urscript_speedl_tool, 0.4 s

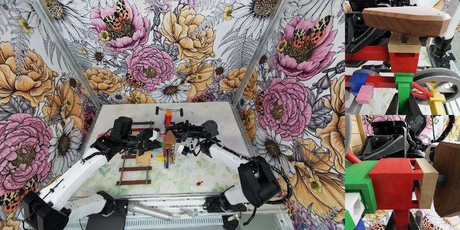R -22 553 361, -99 -14 -3, 14 -99 -7, 14. L -64 592 306, 93 37 5, 2 8 -100, 12. Camera 885, 0 77 63, 100 0 0

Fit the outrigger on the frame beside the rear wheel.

speedl(in_tool([-0.003, 0.000, 0.001, 0.00, -0.02, 0.02]), a=5) # right
rq_move(255) # right
speedl(in_tool([-0.011, -0.008, 0.001, 0.07, -0.04, 0.05]), a=5) # left
rq_move(138) # left
